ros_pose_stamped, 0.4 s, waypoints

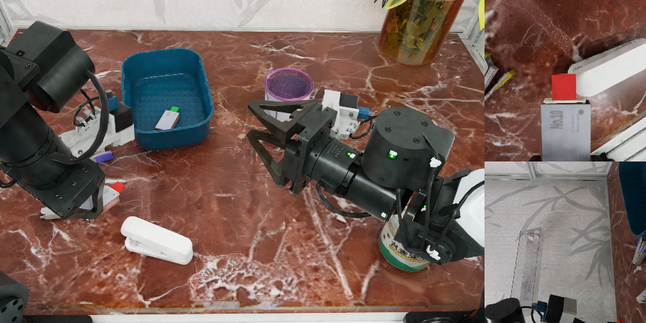R 214 -9 204, 63 77 0, 0 0 -100, 50. L 140 212 128, 12 -16 -98, -60 -80 6, 30. Camera -164 24 571, 65 -2 -76, -1 -100 2
right_pose: {position: {x: 0.2136, y: -0.0089, z: 0.2040}, orientation: {x: -0.667, y: 0.238, z: -0.237, w: 0.665}}
right_gripper: {position: 0.0502}
left_pose: {position: {x: 0.1403, y: 0.2123, z: 0.1282}, orientation: {x: 0.945, y: -0.312, z: 0.084, w: 0.058}}
left_gripper: {position: 0.0304}

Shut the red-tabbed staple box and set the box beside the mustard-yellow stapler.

right_pose: {position: {x: 0.1977, y: 0.0002, z: 0.1998}, orientation: {x: -0.682, y: 0.210, z: -0.207, w: 0.669}}
right_gripper: {position: 0.0496}
left_pose: {position: {x: 0.1659, y: 0.2407, z: 0.1131}, orientation: {x: 0.877, y: -0.449, z: 0.150, w: 0.088}}
left_gripper: {position: 0.0277}
